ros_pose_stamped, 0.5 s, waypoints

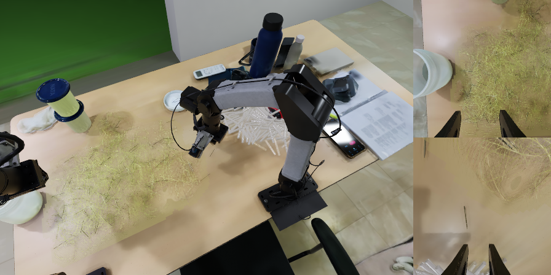R 266 -188 47, 3 0 -100, 82 57 3, 26. L 265 308 202, 41 -1 -91, -1 -100 1, 46. Camera -107 -8 742, 48 -21 -85, -42 -91 -1
right_pose: {position: {x: 0.2660, y: -0.1877, z: 0.0473}, orientation: {x: 0.463, y: 0.886, z: 0.008, w: 0.014}}
right_gripper: {position: 0.0257}
left_pose: {position: {x: 0.2650, y: 0.3082, z: 0.2019}, orientation: {x: 0.977, y: -0.006, z: 0.212, w: 0.004}}
left_gripper: {position: 0.0462}

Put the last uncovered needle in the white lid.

right_pose: {position: {x: 0.2472, y: -0.1868, z: 0.0311}, orientation: {x: 0.455, y: 0.890, z: -0.003, w: 0.000}}
right_gripper: {position: 0.0260}
left_pose: {position: {x: 0.2651, y: 0.3083, z: 0.2019}, orientation: {x: 0.977, y: -0.006, z: 0.212, w: 0.005}}
